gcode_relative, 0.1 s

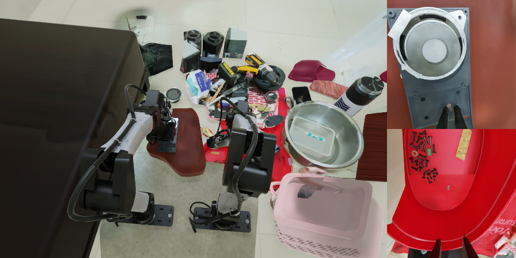R 279 -193 95, 7 -13 -99, 99 12 5, 20. L 276 79 160, 20 -24 -95, -8 -97 23, 4. Camera -96 -40 917, 48 3 -88, 7 -100 0

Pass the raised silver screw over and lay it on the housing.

T1 G91 G1 X0.3 Y0.3 Z-0.1 A-0.2 B0.0 C-0.1 S19.3
T2 G91 G1 X0.0 Y0.0 Z0.0 A0.0 B0.0 C0.0 S4.0
